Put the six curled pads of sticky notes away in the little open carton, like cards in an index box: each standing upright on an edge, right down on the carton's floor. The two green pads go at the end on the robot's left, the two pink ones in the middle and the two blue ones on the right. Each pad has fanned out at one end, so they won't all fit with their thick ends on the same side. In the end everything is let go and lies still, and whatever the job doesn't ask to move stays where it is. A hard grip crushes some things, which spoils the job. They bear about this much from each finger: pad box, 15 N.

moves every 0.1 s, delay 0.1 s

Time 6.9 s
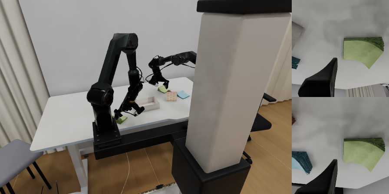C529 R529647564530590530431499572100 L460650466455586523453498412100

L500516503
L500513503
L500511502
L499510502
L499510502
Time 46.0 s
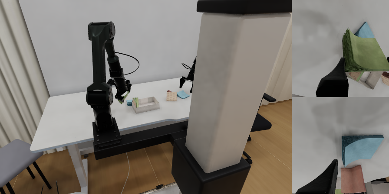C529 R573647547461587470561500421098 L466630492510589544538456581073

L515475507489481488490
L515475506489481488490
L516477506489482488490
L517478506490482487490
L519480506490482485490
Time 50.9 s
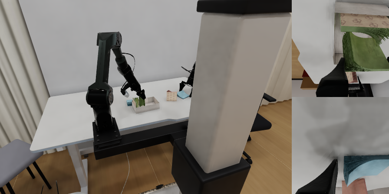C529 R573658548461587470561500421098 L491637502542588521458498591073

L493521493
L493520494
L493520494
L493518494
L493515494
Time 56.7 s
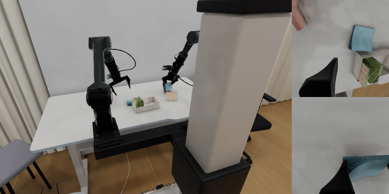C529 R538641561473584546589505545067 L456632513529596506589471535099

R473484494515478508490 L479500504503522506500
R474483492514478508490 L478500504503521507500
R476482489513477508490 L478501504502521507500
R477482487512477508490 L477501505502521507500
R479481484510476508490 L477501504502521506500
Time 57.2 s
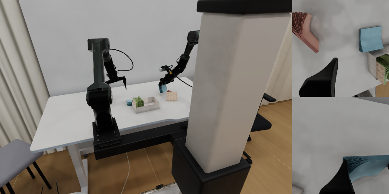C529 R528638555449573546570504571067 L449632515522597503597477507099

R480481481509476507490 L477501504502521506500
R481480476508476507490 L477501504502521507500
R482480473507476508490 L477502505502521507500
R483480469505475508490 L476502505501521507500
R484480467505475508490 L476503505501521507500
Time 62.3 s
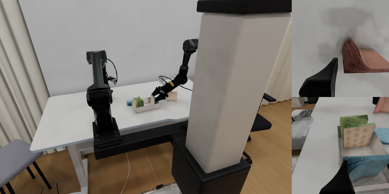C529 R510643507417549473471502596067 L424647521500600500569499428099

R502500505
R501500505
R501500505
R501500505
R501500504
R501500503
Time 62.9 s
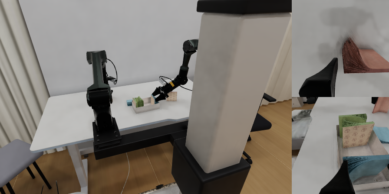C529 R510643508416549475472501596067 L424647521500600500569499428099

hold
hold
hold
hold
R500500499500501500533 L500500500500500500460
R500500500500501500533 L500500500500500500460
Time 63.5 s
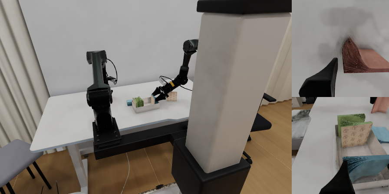C529 R510643508416549475472501596072 L424647521500600500569499428085

R500500499500501500527 L500500500500500500460
R501500498499500499507 L500500500500500500460
R501500497 L500500499500500500460
R501500498 L500500499500500500460
R501500498
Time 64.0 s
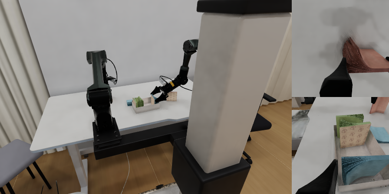C529 R510643508416548476473501596098 L424647521500600500569499428068

R500485499 L500500500
R500470499
R500460500
R500471508499507497500
R500486515497515493500
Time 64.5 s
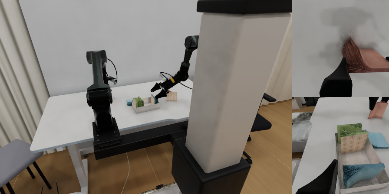C529 R510633508416548476474502597098 L424647521500600500569500428068

R500497521496520491500 L500485501
R499501524496522491500 L500470501
R499500520497517493500 L500468500
R500500521497518493500 L511472497499502500490
R501500523497520492500 L521478495498504500490
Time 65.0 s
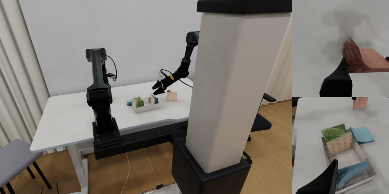C529 R510633515418556494499509600098 L423638522500600502569501428068

R502500525497523491500 L530481492497505500490
R504500527497524491500 L537483490497506500490
R506500526496525492500 L538484489497506500490
R507500525496525492500 L537485490497505500490
R509500523496525491500 L536486490497505500490
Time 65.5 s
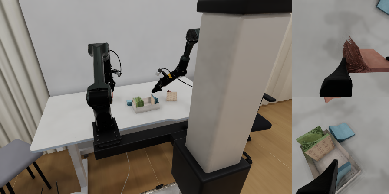C529 R512633524427566516531512594098 L435631520499600500563501422068

R510500522496525491500 L536486489497505500490
R512501520495525491500 L537487488498505500490
R514502518494524491500 L537487487498505500490
R516502516493523490500 L537488488498505499490
R517500515492523489500 L537489489498505499490
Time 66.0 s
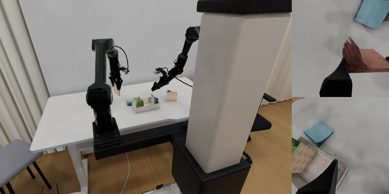C529 R517635531445577532561511578098 L449626517499600499557500418068

R518497513492522489500 L537490488499505500490
R519496511491522489500 L537491486498505500490
R520495508491521489500 L538492486499505500490
R521494506490521489500 L537492487499505500490
R522493503490521489500 L537493486499505500490
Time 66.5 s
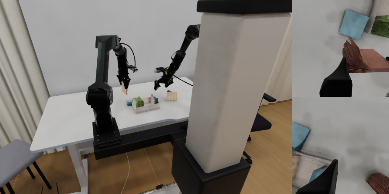C529 R525636534468588534582507556098 L464622512500600498551499414068

R523492501490522489500 L537494486500505500490
R523493498489522490500 L537496486500505499490
R523493496488521491500 L537498486500505499490
R522494492487521493500 L537500487501505499490
R522495491486521495500 L537502487501505499490
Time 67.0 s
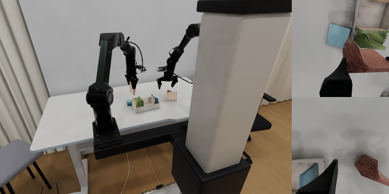C529 R535635532491596526596501530098 L477620507500600498544498410068

R521496491486519497500 L535504488501505499490
R519497492487517498500 L530505490501504500490
R514497493489514499500 L525505492501503500490
R508497496493509499500 L516504495
R506498497494507499500 L513505495500502500490
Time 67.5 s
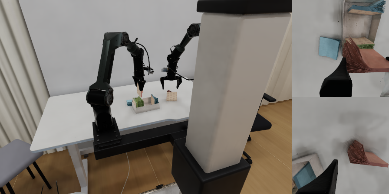C529 R542635529498599511600501507098 L488622503500600499539499408068

R505499497495506500500 L512505495
R506500497494506500500 L513505495
R506501496494505499500 L513506495500502500490
R506501496494505499500 L512507495
R506502496494505499500 L511507495
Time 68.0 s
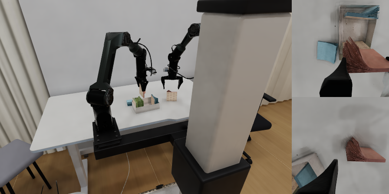C529 R543634528498600506600502500098 L492622502500600500537500407068

R506503496494505499500 L511507494499501500490
R504502497496503499500 L508507495
R502501498497502499500 L506507496
L504506497
L503506497
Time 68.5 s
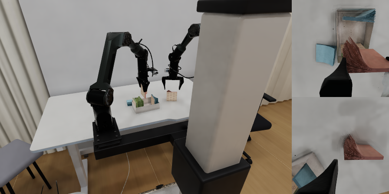C529 R544635527499600503600502496098 L494623501501600500536500407068

L503506497
L503506497
L503505498
L502504498
L501502499
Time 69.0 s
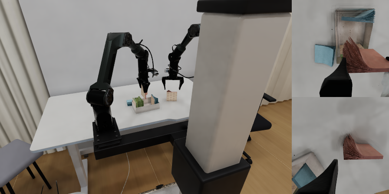C529 R545635527499600501600501495098 L494624500500600499536499407068

hold
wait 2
L501506500
L501511500499501499490
L501517500
L500520500
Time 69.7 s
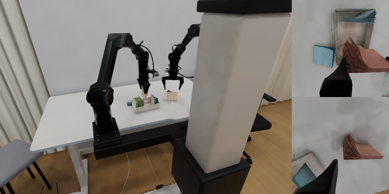C529 R545635527499600501600501495098 L495627500500600499536499407068

L499525500500501500490
L499528501
L498528501
L496525501
L495520501
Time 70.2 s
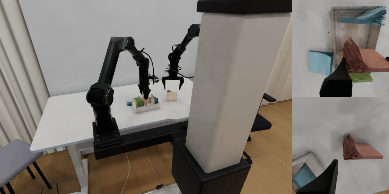C529 R545635527499600501600501495098 L495638500500600499535499406068

L495512501
L494510501
L494509501
L495510501
L494510501
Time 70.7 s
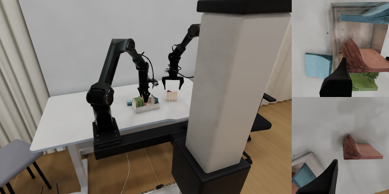C529 R545635527499600501600501495098 L494642500501600499535499407068

L495510500
L494509500
L495508501
L495505501
L496502501
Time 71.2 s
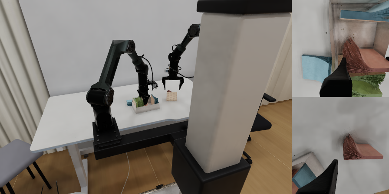C529 R545635527499600501600501495098 L494646499501600499536499407068

L496501501
L496500501
L496500501
L496500501
L497500501
L499500500
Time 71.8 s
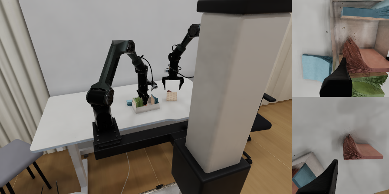C529 R545635527499600501600501495098 L493646499501600499535499406068

hold
hold
hold
L500500500500501500532
L500500500500501500532
L500500500500501500527
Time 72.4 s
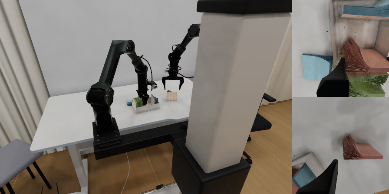C529 R545635527499600501600501495098 L493646499501600499535499406092

L500500500500500500507
hold
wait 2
L500478500
L500457500
L497459502499492498500
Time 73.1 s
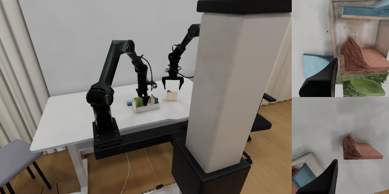C529 R545635527499600501600501495098 L493642500501600500535500406099

L494470504497484496500
L492485505495478495500
L491491506494474494500
L491493506494474493500
L492496505494474493500
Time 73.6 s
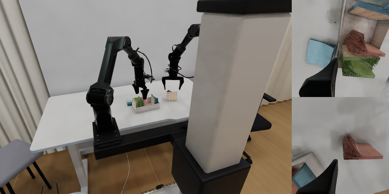C529 R545635527499600501600501495098 L489635502506600496556493418099

L492498504493474493500
L493500504493474494500
L493501504492474494500
L493501504492474494500
L493500504492474494500
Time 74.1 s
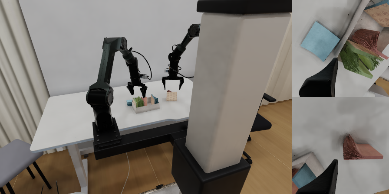C529 R545635527499600501600501495098 L484636503515599492580483443099

L493500504493474494500
L494500504493474494500
L495500504492474494500
L496500504492474494500
L496500504492475494500
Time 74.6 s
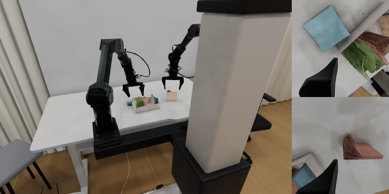C529 R545635527499600501600501495098 L480637504524597490593474475099

L496500505492475494500
L496500505492475494500
L496500505492474494500
L497500505491474494500
L497500506491474494500
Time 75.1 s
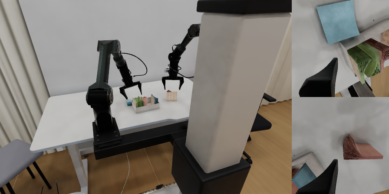C529 R545635527499600501600501495098 L477639506533594491594468511099

L496501506491475494500
L496501507491475494500
L496501507491475494500
L496501508491475494500
L497501508491475494500
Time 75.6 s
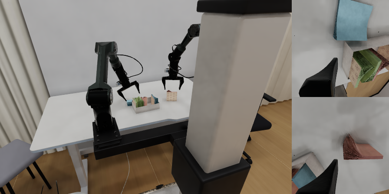C529 R545635527499600501600501495098 L474641508541591493583466545099

L496501508490475493500
L496501509490476493500
L496501509490476493500
L496501509490476493500
L496501509490476493500
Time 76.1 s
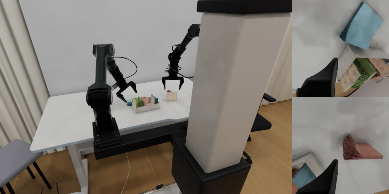C529 R545635527499600501600501495098 L471643510548588497561469573099

L496500509490476493500
L496500509490476492500
L497500509490476492500
L497500509489476492500
L497500510489476492500
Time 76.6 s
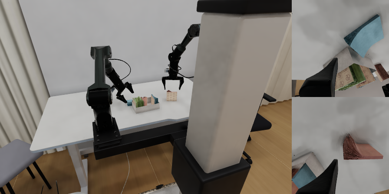C529 R545635527499600501600501495098 L468645513554584502531477592099

L498499510489476492500
L499499510490477492500
L500500510490477492500
L500501511490478492500
L500500510493483494500
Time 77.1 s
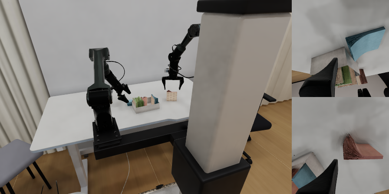C529 R545635527499600501600501495098 L467647515560580508500490600099

L500501510494484494500
L500501511494484494500
L500502511495484495500
L501500509497489496500
L500498508499494498500
